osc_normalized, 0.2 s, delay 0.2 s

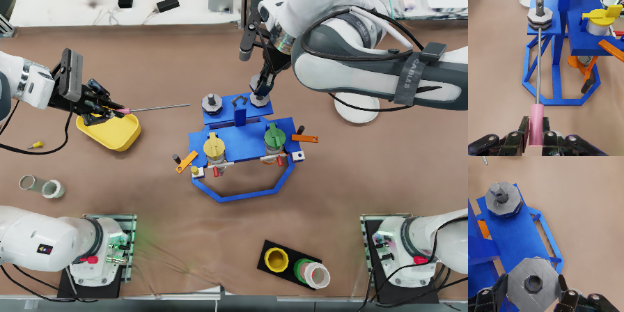R 398 -33 359, 7 25 -97, 96 -27 0, 59. L 332 367 331, 10 -59 -80, -99 -16 0, 16. Camera -14 30 934, 33 2 -94, 0 -100 -2

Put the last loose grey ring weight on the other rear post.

[-0.003, 0.000, 0.001, 0.000, 0.000, 0.000, 0.56, 0.000, 0.000, 0.000, 0.000, 0.000, 0.000, 0.99]
